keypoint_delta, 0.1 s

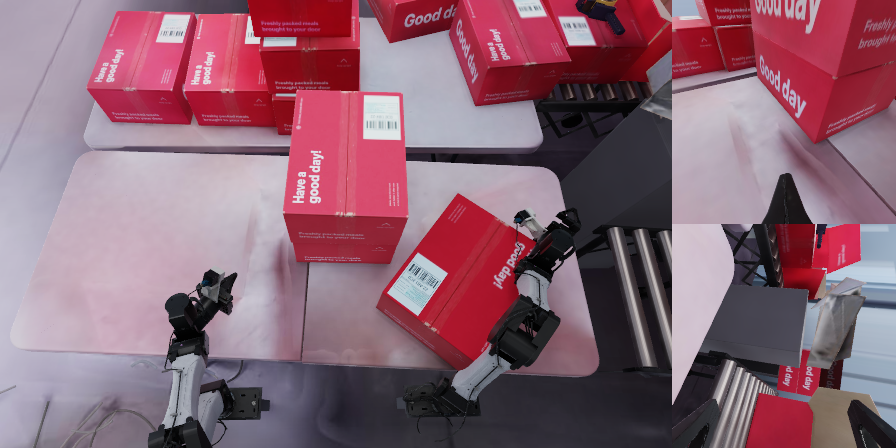R 670 1043 496, 65 20 74, 12 -98 17, 94. L -276 1058 331, 47 28 84, 87 -1 -49, 0. Camera 1248, 1 91 42, 100 -1 0

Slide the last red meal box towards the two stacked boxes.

R497501484502514481513518493 L512503502497500501497499501
